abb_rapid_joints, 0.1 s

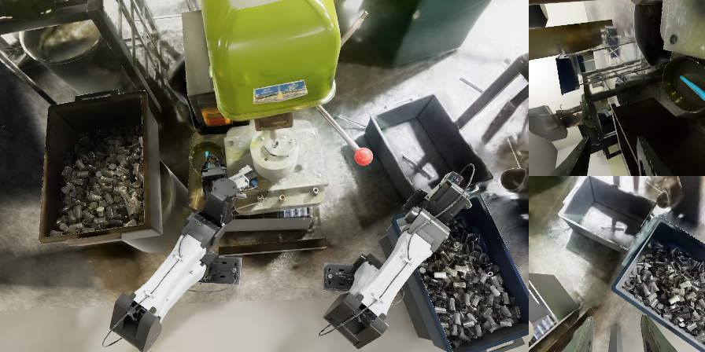R joints -38 52 50 -54 -2 -3, 191 -375 185, 46 -33 -82, -57 -82 0, 43. L joints -28 41 24 -9 -42 80, 275 213 195, 90 28 -33, -36 5 -93, 43. Camera -93 14 1183, 32 5 -95, 6 -100 -3
T_ROB_R: MoveAbsJ [-38.3,51.7,49.9,-53.9,-1.7,-2.8], vmax, fine, tool0;
T_ROB_R: g_MoveTo 42.9;
T_ROB_L: MoveAbsJ [-28.2,41.4,23.9,-9.2,-42.4,80.3], vmax, fine, tool0;
T_ROB_L: g_MoveTo 42.7;

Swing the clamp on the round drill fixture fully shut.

Stop;
